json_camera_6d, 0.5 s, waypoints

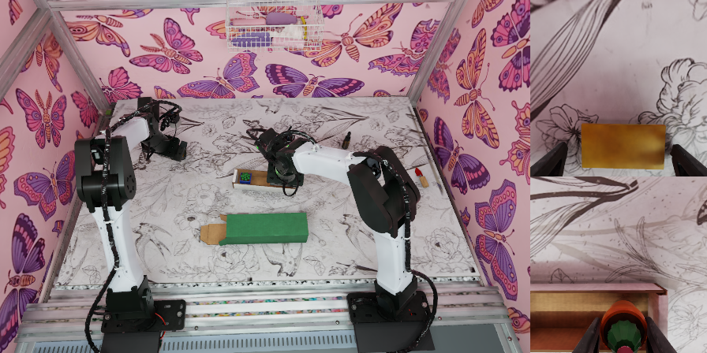R 61 6 984, 4 18 98, 99 10 -6, 35. L -313 -80 1079, 10 23 97, 95 26 -16, 89. Camera 877, 0 -54 -84
{"right": {"position": [0.061, 0.006, 0.984], "rotation": [0.110, -0.978, 0.177, 0.993, 0.102, -0.056], "gripper": 0.035}, "left": {"position": [-0.313, -0.080, 1.079], "rotation": [0.288, -0.939, 0.190, 0.952, 0.259, -0.163], "gripper": 0.089}}

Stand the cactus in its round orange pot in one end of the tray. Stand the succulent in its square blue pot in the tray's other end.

{"right": {"position": [0.061, 0.016, 0.997], "rotation": [0.107, -0.976, 0.190, 0.993, 0.096, -0.064], "gripper": 0.025}, "left": {"position": [-0.313, -0.080, 1.079], "rotation": [0.285, -0.939, 0.191, 0.953, 0.256, -0.162], "gripper": 0.089}}
